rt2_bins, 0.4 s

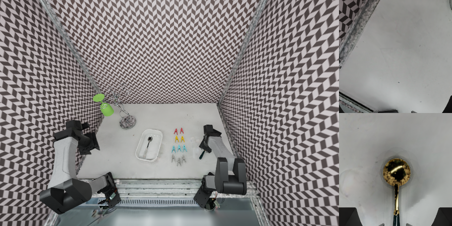R 234 -327 36, 26 -20 -94, -59 -81 1, 31. L 174 389 176, 26 15 -95, 50 -87 0, 49. Camera -113 -88 881, 64 2 -77, 0 -100 -2

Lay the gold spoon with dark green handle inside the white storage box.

0 129 127 121 128 127 128 149 128 128 128 128 128 128 88
